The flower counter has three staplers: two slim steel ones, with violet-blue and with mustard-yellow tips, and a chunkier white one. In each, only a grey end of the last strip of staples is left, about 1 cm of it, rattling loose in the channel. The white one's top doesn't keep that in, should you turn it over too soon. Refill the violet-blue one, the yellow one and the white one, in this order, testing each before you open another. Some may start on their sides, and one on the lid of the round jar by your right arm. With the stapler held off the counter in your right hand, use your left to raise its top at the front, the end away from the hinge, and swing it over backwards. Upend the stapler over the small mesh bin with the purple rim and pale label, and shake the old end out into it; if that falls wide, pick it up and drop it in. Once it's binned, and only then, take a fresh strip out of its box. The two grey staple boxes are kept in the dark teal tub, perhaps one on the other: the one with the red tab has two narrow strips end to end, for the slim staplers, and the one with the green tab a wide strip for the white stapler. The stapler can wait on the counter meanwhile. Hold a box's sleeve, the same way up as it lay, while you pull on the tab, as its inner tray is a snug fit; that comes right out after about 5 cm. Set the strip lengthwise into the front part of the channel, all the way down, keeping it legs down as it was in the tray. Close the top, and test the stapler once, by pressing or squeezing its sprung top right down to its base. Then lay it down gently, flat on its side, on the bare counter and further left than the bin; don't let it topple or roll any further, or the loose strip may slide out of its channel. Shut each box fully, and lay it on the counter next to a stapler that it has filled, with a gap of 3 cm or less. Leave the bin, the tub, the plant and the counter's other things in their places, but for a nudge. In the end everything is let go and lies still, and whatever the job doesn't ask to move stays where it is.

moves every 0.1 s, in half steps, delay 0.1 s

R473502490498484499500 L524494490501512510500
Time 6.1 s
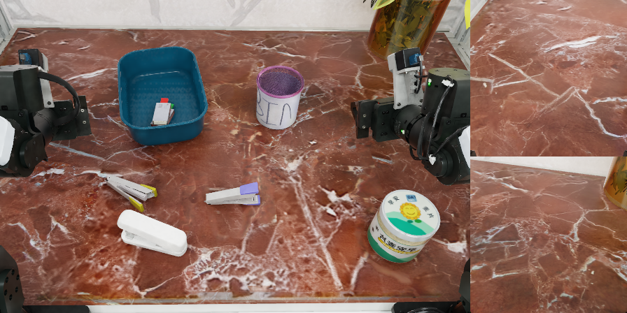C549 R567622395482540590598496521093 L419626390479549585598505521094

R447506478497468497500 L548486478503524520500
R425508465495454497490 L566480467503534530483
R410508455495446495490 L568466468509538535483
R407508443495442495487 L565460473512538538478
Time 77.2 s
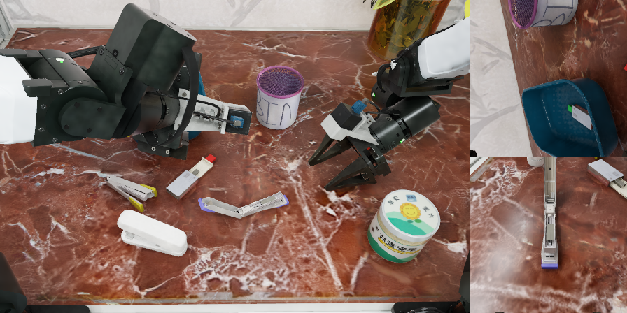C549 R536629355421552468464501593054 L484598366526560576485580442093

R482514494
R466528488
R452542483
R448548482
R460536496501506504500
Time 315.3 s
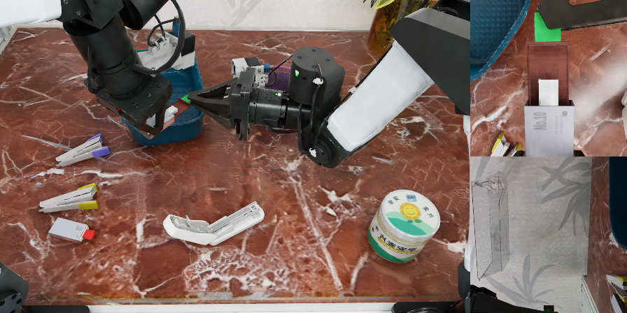C549 R483604375402500519499600498003 L471603357515597518578500438030

hold
R499500496
R499500496
R499500496
R497500497
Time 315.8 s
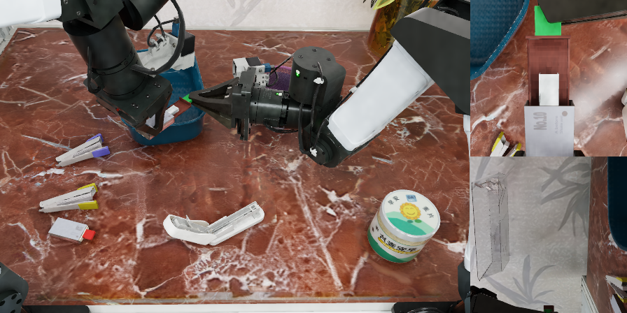C549 R483604375402500519499600498003 L470604357514597518578500438030

R497498497
R497498497
R497498497
hold
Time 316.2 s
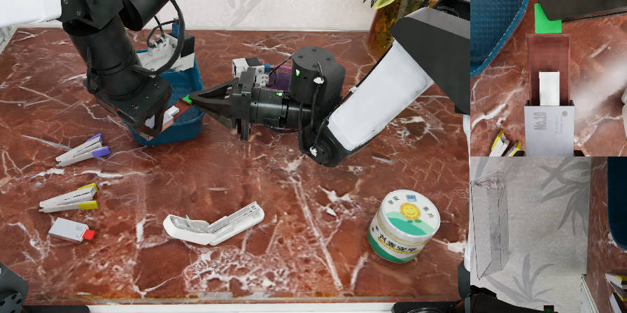C549 R483604375402500518499600498003 L470604356514598517578500438030

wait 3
R497500497499500504500
R494502493494500508500 L501498504
R494500493494500508500 L501498504
R496500493495500505500
R497498497497500503519
R497498497497500503519
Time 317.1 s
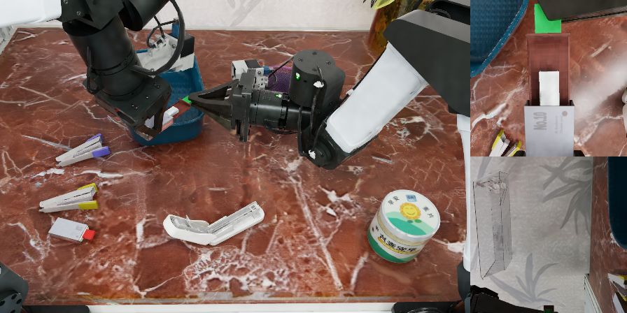C549 R483605375402498518498600496007 L470604356514597517578500438030

R497496497499500502512
R499488496
R499486494
R499486496
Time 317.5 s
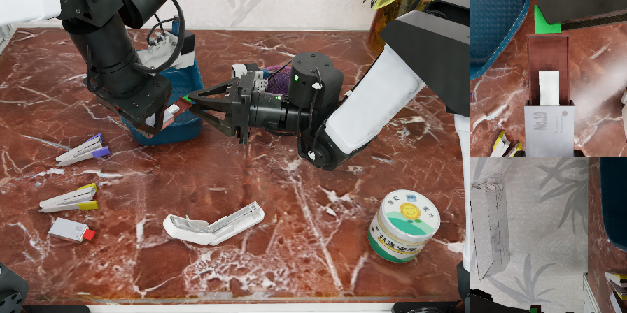C549 R483606375402500518498600494022 L470603357514597518578500438030

R527486491
R554490486
R560490485516494498500 L492516492490500509500
R555490490529488493500 L482528486482500517500
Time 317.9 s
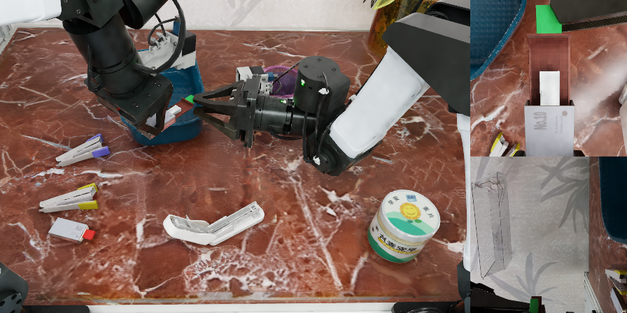C549 R486607374402499519498600494022 L471603357515597518578499437030

R543488491545482489505 L474540480473500523500
R537488484552476487505 L468546473466500529500
R539496482554474486507 L463546468465500532500
R541504482554474484505 L461542467463502532500
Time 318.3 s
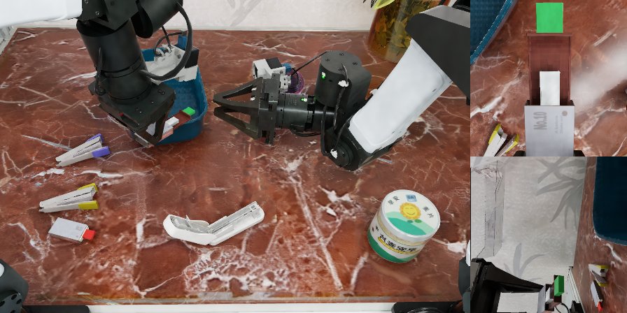C549 R493607374401501514502599510027 L469608355507599508578500437030

R543512481554474484507 L460542465463502532500
R545512481556472484500 L458542463461502533500
R545514482556472484506 L455540462461502534500
R546514484556472484500 L455538462459502535500
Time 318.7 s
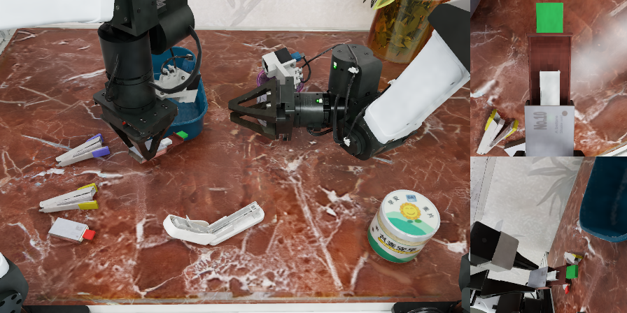C549 R500610373400507505508594533036 L466614352494600493577500437030

R546514486556472486506 L455536462459502535500
R546514486554470486500 L455534460459502535500
R550518485554470486506 L460522465468500527500
R551522483552470487505 L466508471476500520500
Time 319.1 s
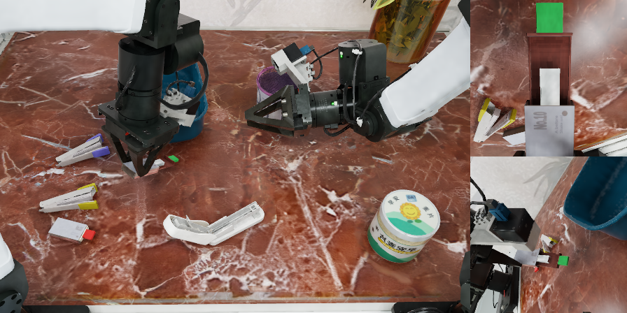C549 R507614373402517497512579560044 L462621349480595477577500436030

R552524479550470487506 L473496476485500514500
R554524476548470488500 L476494479486500512500
R553522474548470488500 L478496479486500512500
R555526474547470488500 L478496479486500512500
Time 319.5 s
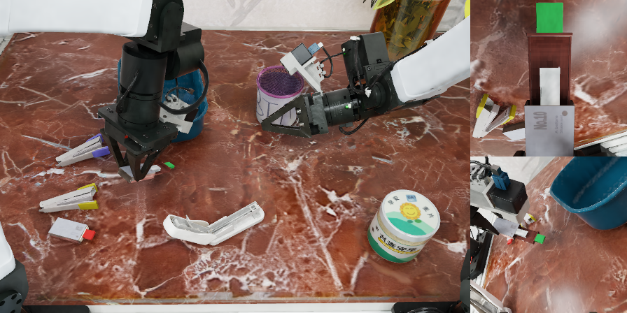C549 R514618374404526492511562577049 L462621349479595475577501436030

R555532472544472487500 L498504490498500500500
R555540474542472485500 L519514503512500489500
R555540474539474484500 L543520514522500480500
R556538478542474485500 L559520520531500474500
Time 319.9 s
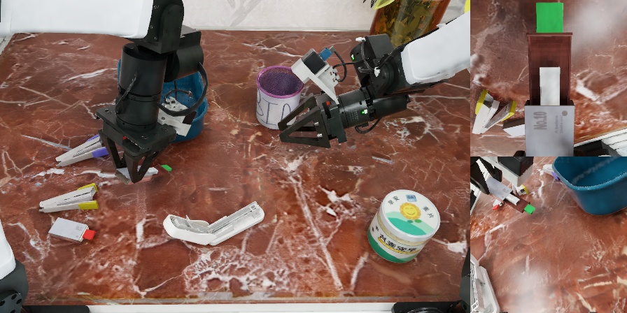C549 R521623373407536489504539592049 L461622348478594475577501436030

R555534480542476485500 L571516528537500468500
R553532482542476485500 L578514530540498463500
R551530483540476486500 L578516532540496461500
R551528483539476484500 L579518534540496461500
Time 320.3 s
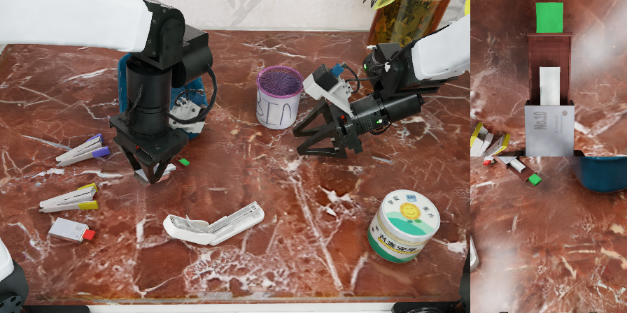C549 R529628373412546490497515599049 L468626351488599490576503435030

R537518482524482490500 L575520535540496461500
R524510480511488493500 L572520533541498459500
R511502477500492498500 L561522530541498459500
R507498478492496500500 L557524529543498456500
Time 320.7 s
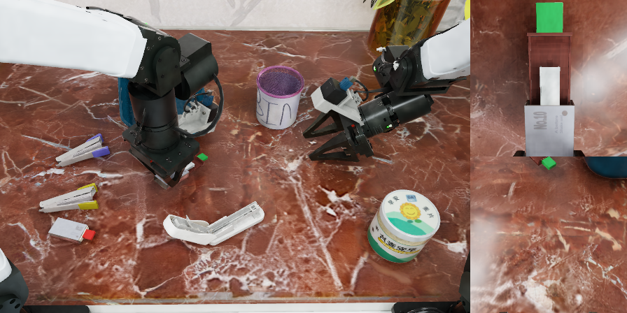C549 R534631374416553492489498599049 L474631353500600505576503435030

R507496478488498503500 L548526527534498465500
R505496478488498503500 L544526528526498471500
R503496481488500503500 L542520527519500477500
R500496485490500502500 L536520520514500482500
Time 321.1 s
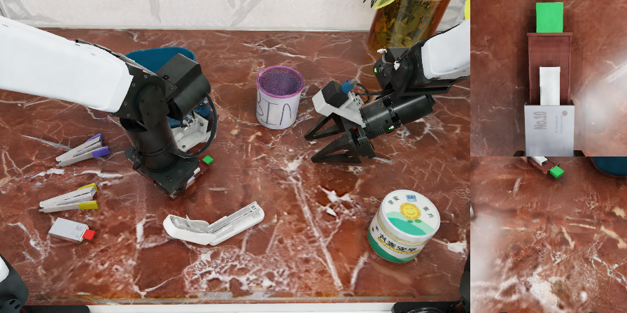C549 R534632372416554490487498599049 L477637355510598517577503436030

R499496490493500504500 L530522511509500485500
R499496494495500503500 L524520506505500488500
R498496499 L521514503503500489500
R498496500 L521508501504500491500
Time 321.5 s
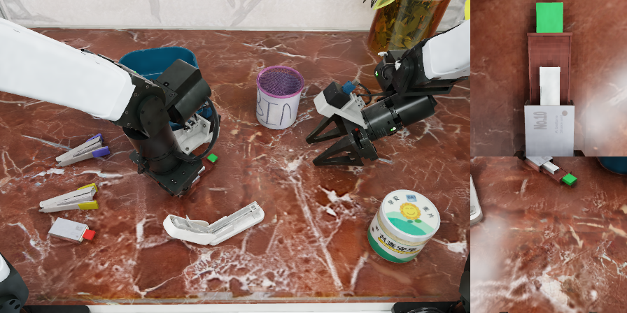C549 R535631371416553488487502599049 L478640357513597521577503437030

R499498502 L518506499502500491500
R499498502 L518506498502500491500
R499500504 L516506498502500491500
L516506498502502491500
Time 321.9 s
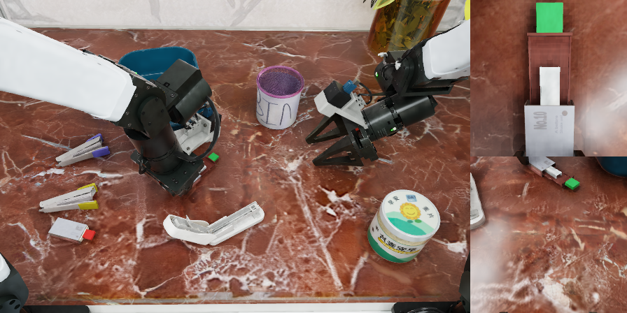C549 R535631370416552488487502599049 L479640357514597521578503437030

R499500504 L514504497500502494514
R499498504 L512504497501502496510
L507502496500500498505
hold
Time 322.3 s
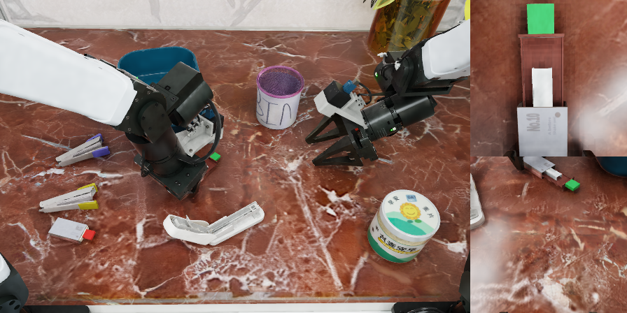C549 R535631370416552488487502599049 L481640357516596522577501436042

hold
hold
hold
L500478502495500503500
L504456501492500508500
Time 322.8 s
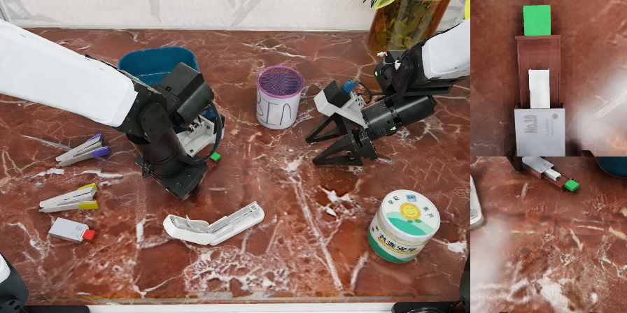C549 R535631371416552488487502599049 L481640356517596522577501437041

L518450514483500515495
L528458520478500518495
L522478515475500523495
L503492495476500520500
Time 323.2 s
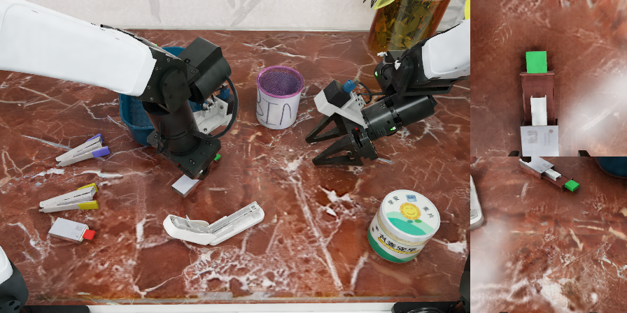C549 R535631371416552488487502599049 L487634362512598516577501437035

L495492489478500520495
L495488495482500517495
L503486503485500514495
L503486503484500512495
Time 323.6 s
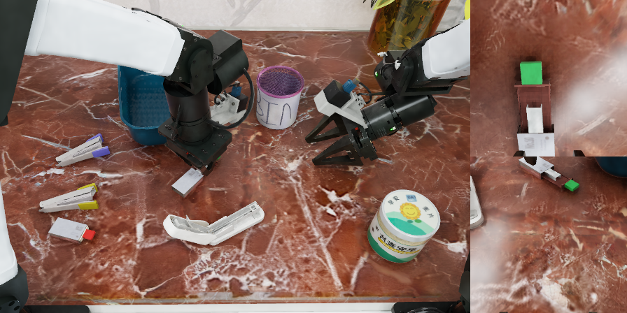C549 R535631371416552488487502599049 L488633363505600507577501437029

L500486500486502512495
L496486501486502512495
L493488504486500512495
L492488502490500509495
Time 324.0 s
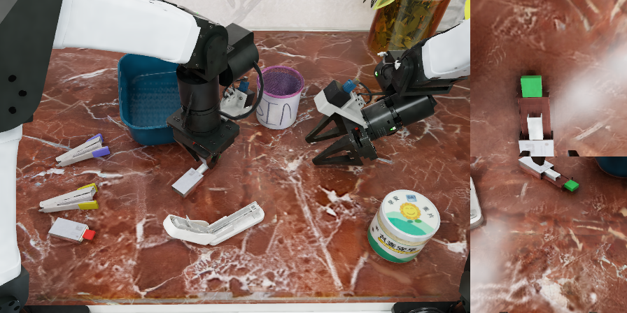C549 R535631371416552488487502599049 L490633364501600503577501437023

L491490498491502506495
L488492495493502506495
L491492496495502505500
L492492500
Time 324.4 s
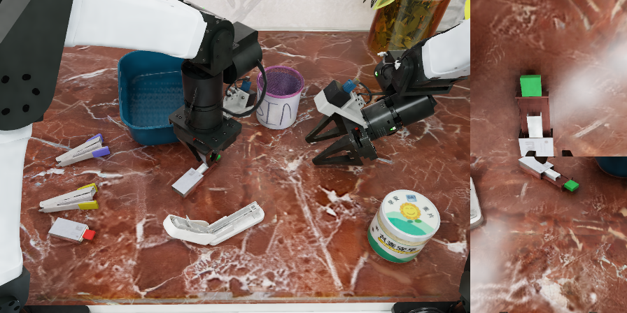C549 R535631371416552488487502599049 L490632364499600500577501437016

L494492501
L494492501
L494496501
L494500500
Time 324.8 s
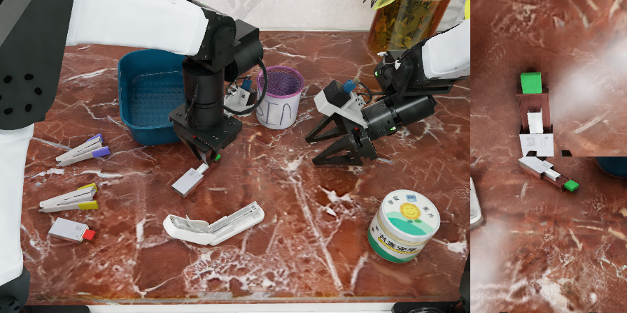C549 R535631371416552488487502599049 L490631364498600499577501436016

L496500501
hold
hold
hold
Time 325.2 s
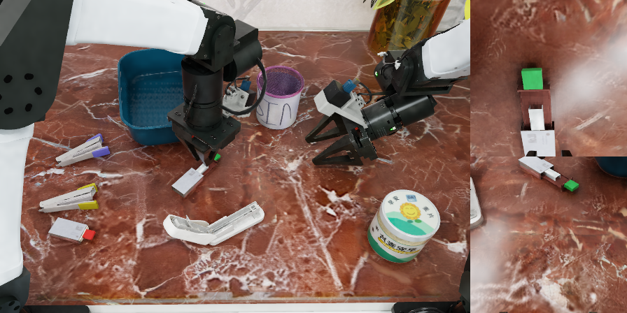C549 R535631371416552488487502599049 L489631364498600498577501436016

hold
L482494486510498491515
L468490473519498485515
L463484468520496483509
L477468481527498477517
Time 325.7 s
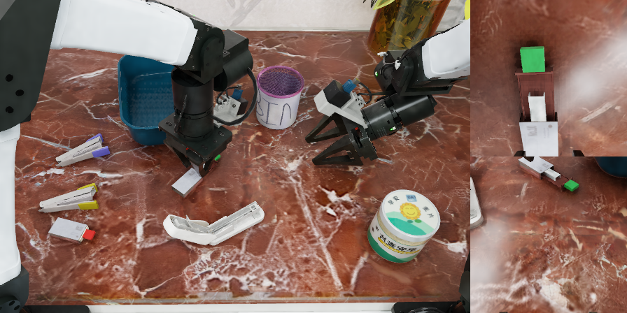C549 R535631371416552488487502599049 L483633358498600499577501436030

L491468498529498476517
L490478492526498479509
L490484492520498483500
L493484498519498485500
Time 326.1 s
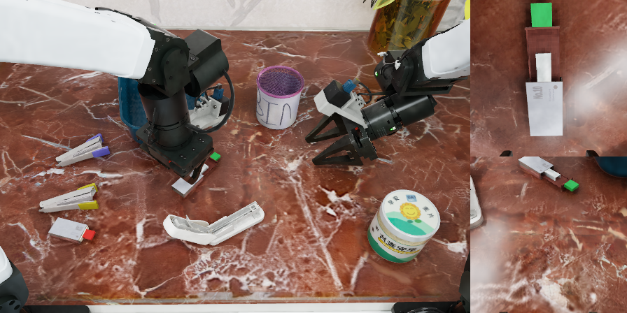C549 R535631371416552488487502599049 L480630355506599508578501437047

L496484501517498487500
L498488500519498485500
L495492497522498482500
L493494496524496480500
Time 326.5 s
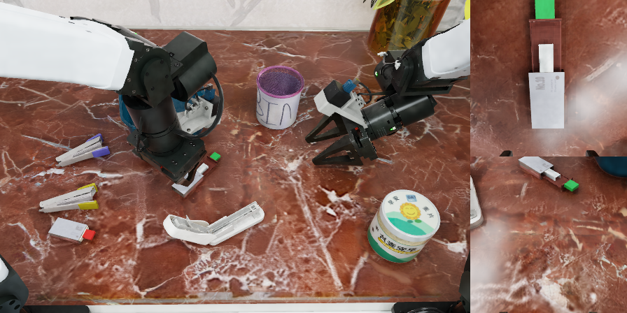C549 R535631371416552488487502599049 L478630354511598514578500437047

L496492501524496480500
L505488511521496484500
L510488514516498488500
L510488514512498491500
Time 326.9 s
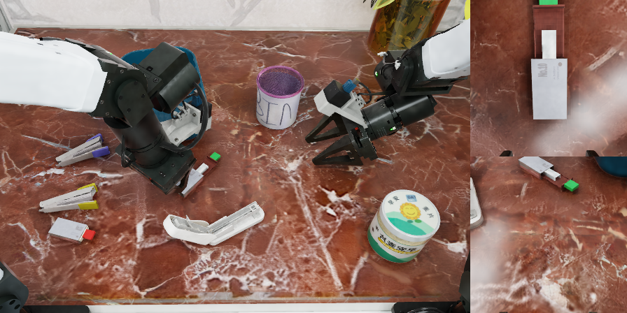C549 R535631371416552488487502599049 L476630352516597520578500438047

L506490509511498493500
L503492505509498494500
L503492503507498494500
L503492503507498494500
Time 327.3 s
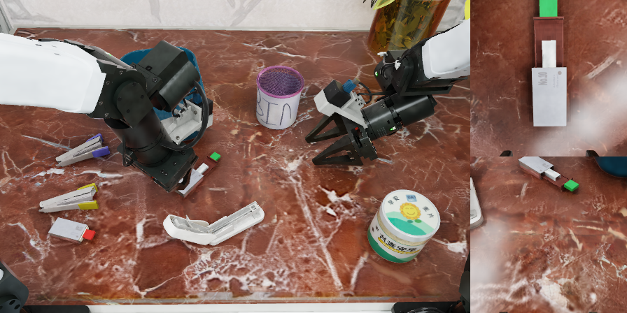C549 R535631371416552488487502599049 L477630353518596523578500438047

L503494503505498497500
hold
hold
hold
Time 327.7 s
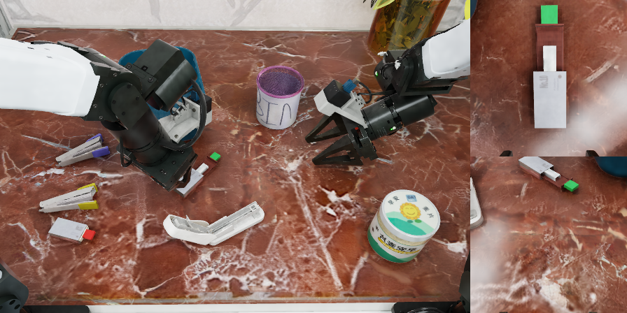C549 R535631371416552488487502599049 L478629354520595525579500439047

hold
hold
L503522503
L508542508
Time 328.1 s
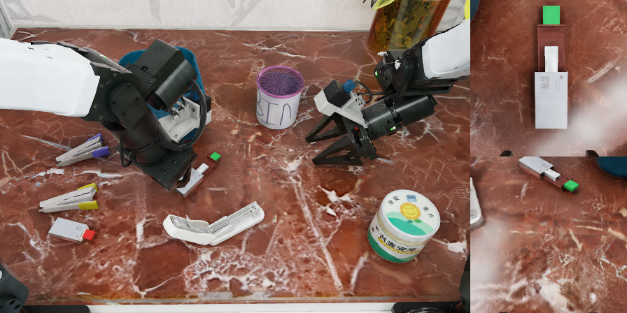C549 R535631371416552488487502599049 L477629354519595526579500439047

L512556514
L515564517
L515550517
L515536517
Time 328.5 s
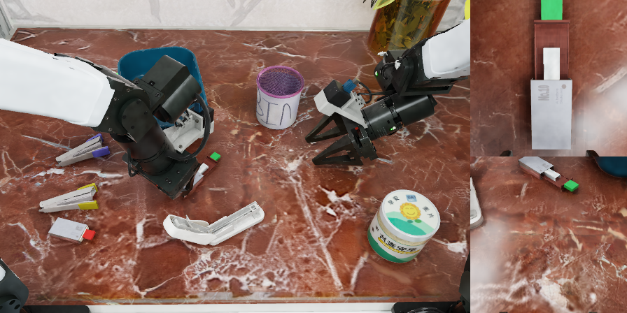C549 R535631371416552488487502599049 L478636355518595525579500439047

L511520512
L506514509
L502512501
L500514500
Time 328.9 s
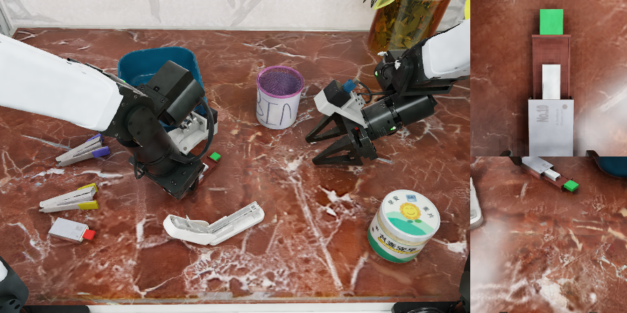C549 R535631371416552488487502599049 L480638357520594527579500439047

L500514498
L497514497
L497512497
L500506498
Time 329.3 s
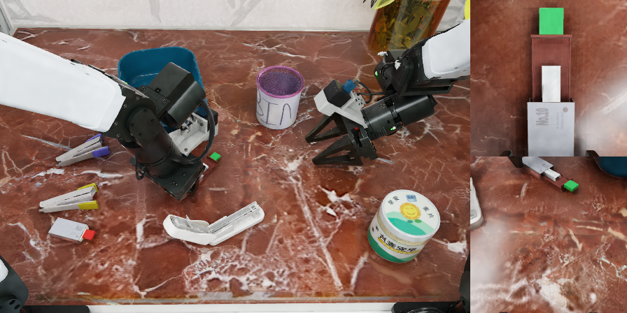C549 R535631371416552488487502599049 L480640357519595526579500439047

L500502498498502500495
L500502500500502500495
L500500500500500500495
L502500500500502500495
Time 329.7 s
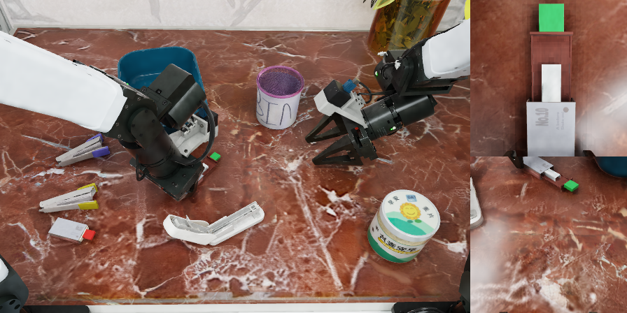C549 R535631371416552488487502599049 L480640357519595526579500439042

L500500498500502500495
L500500500500500500495
L500500500500500500495
L500500500500500500495
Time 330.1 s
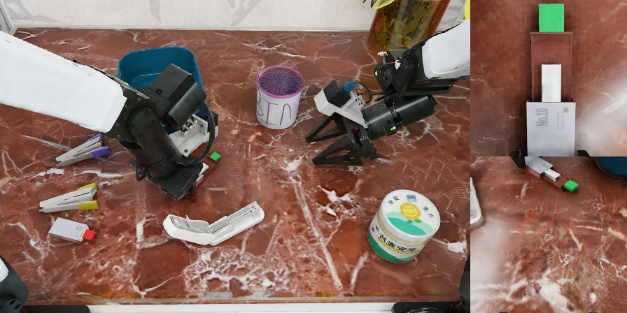C549 R535631371416552488487502599049 L480640357519595526579500439034

L500500500500500500495
L500500500500500500495
L500500500500500500495
L500500500500500500495
